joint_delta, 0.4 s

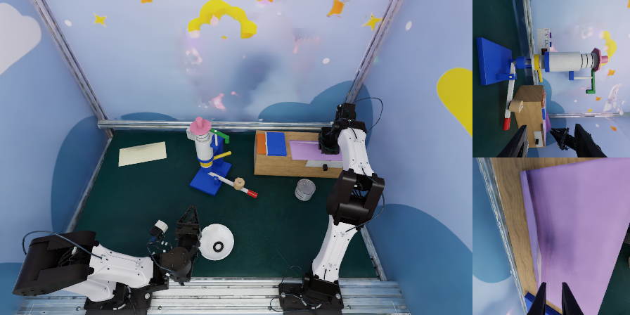R joints -13 119 114 -55 -7 80, 505 -412 190, 52 0 -86, -85 5 -52, 17. L joints -80 83 19 60 -76 -93, 205 73 192, 100 -7 -1, 1 -2 100, 48. Camera -131 -47 880, 63 -2 -77, -1 -100 2

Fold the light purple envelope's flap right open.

R490434405530513481483 L500500500500500500501
